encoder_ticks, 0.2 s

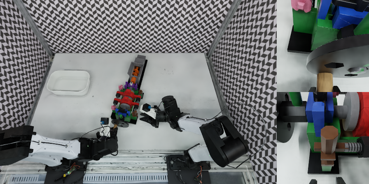R joints 25 80 22 16 -43 -34, 221 -73 62, 19 85 -50, 98 -22 1, 19. L joints -81 73 17 5 -46 -58, 157 76 48, 77 -33 -55, -22 -94 25, 17. Camera -119 -39 880, 52 -1 -85, -1 -100 1
2335,2960,2295,2232,1560,1667,19,1121,2877,2242,2103,1522,1384,17

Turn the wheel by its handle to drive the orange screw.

2346,2982,2283,2273,1581,1688,18,1121,2877,2242,2103,1522,1384,0
